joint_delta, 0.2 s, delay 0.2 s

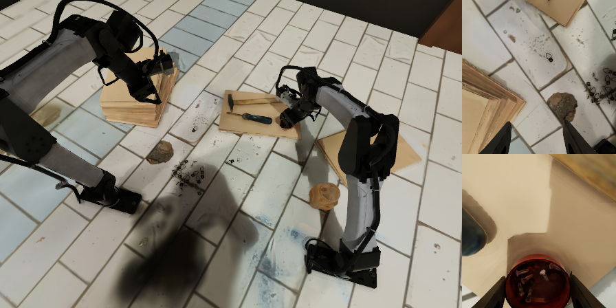R joints 24 137 115 -54 -7 -28, 469 -148 28, 18 22 -96, 80 -60 1, 63. L joints -8 87 85 -73 14 40, 307 300 203, 23 -27 -94, -75 -66 1, 51. Camera -95 -56 721, 45 11 -88, 27 -96 2

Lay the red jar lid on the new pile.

R499504500501488494528 L500500500500500500501
